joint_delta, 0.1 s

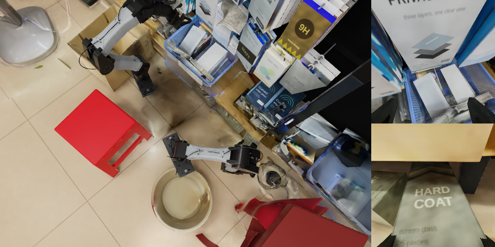R joints -36 153 47 66 -61 -32, 381 -326 44, 82 48 -31, 49 -87 -7, 75. L joints 19 52 64 -49 16 10, 275 276 455, 82 -1 -57, 0 -100 2, 92. Camera -43 -405 1304, 12 25 -96, 90 -43 0

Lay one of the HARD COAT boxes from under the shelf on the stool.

R445411436400485396460
